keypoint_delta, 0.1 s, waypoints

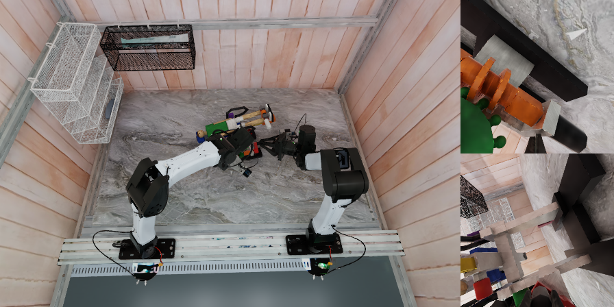R 125 867 537, -89 24 38, 9 92 -37, 15. L -29 857 477, -7 86 50, -65 34 -68, 0. Camera 966, -1 87 49, 100 1 0

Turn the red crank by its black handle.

R499531498506519505506509503 L498514500496503492496505492
